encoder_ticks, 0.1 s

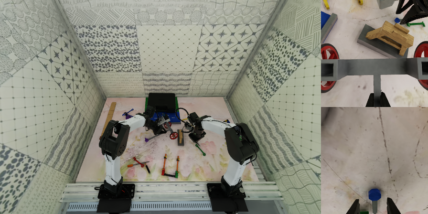R joints 23 106 66 -49 4 -12, 306 -192 25, 3 -6 -100, 56 -82 7, 32. L joints -24 114 75 -30 43 32, 345 27 75, -5 -74 -68, -89 -28 36, 8. Camera -99 53 877, 64 0 -77, -1 -100 -1
2307,3255,2803,1496,2093,1912,32,1772,3345,2904,1711,2539,2411,8

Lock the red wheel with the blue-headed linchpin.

2304,3263,2776,1531,2095,1915,31,1772,3345,2904,1711,2539,2411,0
